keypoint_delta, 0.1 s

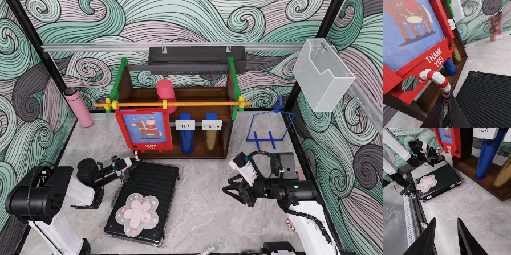R 114 659 320, -78 55 32, 52 26 81, 40. L -213 734 466, 83 6 56, 47 47 -75, 10. Camera 880, -1 76 65, 100 1 0

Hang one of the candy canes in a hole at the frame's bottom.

R540487464550565495556556477 L496505510493498512501506497
